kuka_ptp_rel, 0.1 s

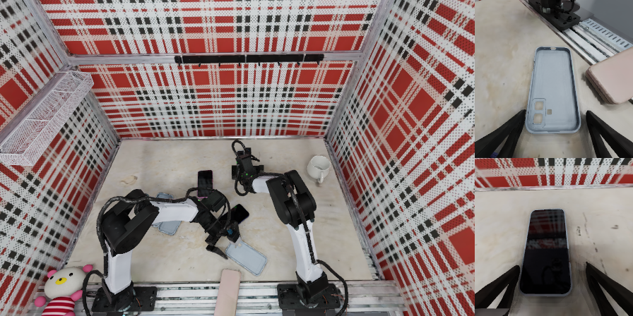R joints 25 126 76 9 19 17, 526 -120 18, 77 0 -64, 0 -100 0, 96. L joints -47 115 63 -25 48 73, 164 -51 16, -44 -62 -65, -82 58 0, 89. Camera -119 -69 881, 64 -1 -77, -1 -100 0

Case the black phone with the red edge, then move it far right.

R: GRIP(96.1)
L: PTP_REL {A1 0.05, A2 -0.37, A3 0.14, A4 -0.53, A5 0.02, A6 0.14}
L: GRIP(69.9)
